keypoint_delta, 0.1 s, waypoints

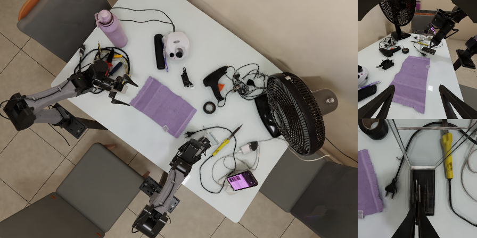R 77 1258 -60, 33 91 24, 62 -1 -79, 6. L -215 1127 190, 85 37 -36, -39 -2 -92, 91. Camera 1320, 0 100 7, 100 0 0

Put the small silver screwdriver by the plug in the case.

R522528475509494506503494514 L500499499499502497501502506
